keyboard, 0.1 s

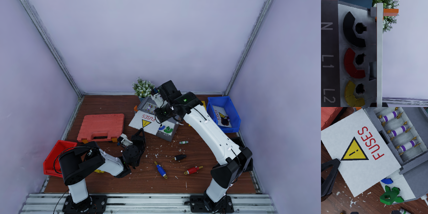R -3 586 446, -33 83 45, 81 0 58, 31. L -113 737 447, 13 3 99, -1 -100 3, 4. Camera 877, -1 77 64, 100 1 0

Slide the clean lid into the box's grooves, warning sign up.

L> a1 x4
